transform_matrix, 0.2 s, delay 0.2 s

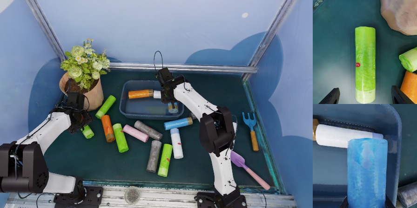R 456 -90 121, 43 -8 -90, 7 -99 12, 38. L 302 358 93, 31 29 -91, 68 -73 1, 71. Camera -96 -42 870, 56 4 -82, 5 -100 -1
right matrix: 0.898 0.075 0.434 0.456 0.119 -0.990 -0.075 -0.090 0.424 0.119 -0.898 0.121; gripper: 0.038
left matrix: 0.660 0.682 0.314 0.302 0.619 -0.731 0.286 0.358 0.425 0.006 -0.905 0.093; gripper: 0.071

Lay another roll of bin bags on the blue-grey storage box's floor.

right matrix: 0.902 0.024 0.430 0.458 0.058 -0.996 -0.066 -0.086 0.427 0.084 -0.900 0.101; gripper: 0.027
left matrix: 0.663 0.679 0.315 0.312 0.619 -0.734 0.281 0.365 0.422 0.009 -0.907 0.070; gripper: 0.072
